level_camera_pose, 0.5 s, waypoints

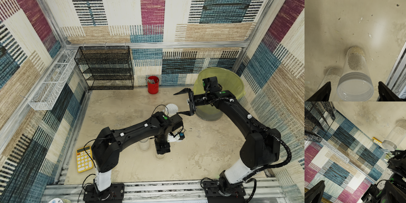R 126 604 476, -93 36 9, 15 59 -79, 94. L 37 761 311, -1 100 -1, 17 -1 -99, 77. Camera 885, -1 78 63, 100 1 0
R532651369407536509515559421094 L509690328499600499517499401077

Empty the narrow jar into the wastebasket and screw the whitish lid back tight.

L509691328499600499516499401078
